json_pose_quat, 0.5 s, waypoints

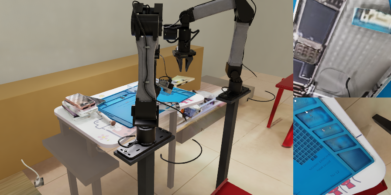R 203 -155 127, -1 -1 -100, -62 -79 1, 26. L 189 102 23, -2 4 -100, -93 36 3, 18. Camera -497 808 473, 65 -65 -39, -71 -70 0
{"right": {"position": [0.203, -0.155, 0.127], "rotation": [0.005, 0.946, -0.325, -0.004], "gripper": 0.026}, "left": {"position": [0.189, 0.102, 0.023], "rotation": [0.001, -0.567, 0.824, 0.021], "gripper": 0.018}}

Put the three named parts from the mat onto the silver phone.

{"right": {"rotation": [0.005, 0.946, -0.324, -0.003]}, "left": {"position": [0.198, 0.096, 0.066], "rotation": [0.001, -0.575, 0.818, 0.001], "gripper": 0.034}}
